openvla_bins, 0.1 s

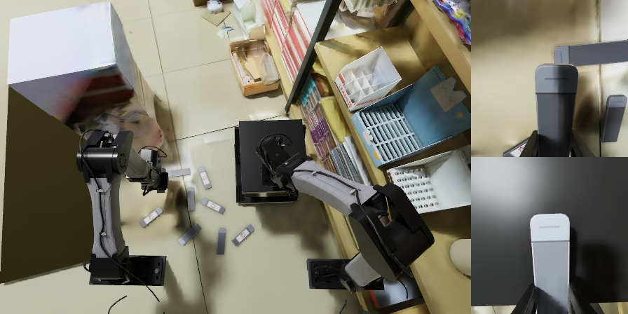R 130 58 848, 1 8 100, 100 -3 -1, 31. L -318 114 1089, -1 23 97, 100 -5 2, 31. Camera 1158, 0 -33 -94

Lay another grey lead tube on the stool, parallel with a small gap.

128 126 128 127 128 128 0 129 128 127 128 129 129 0
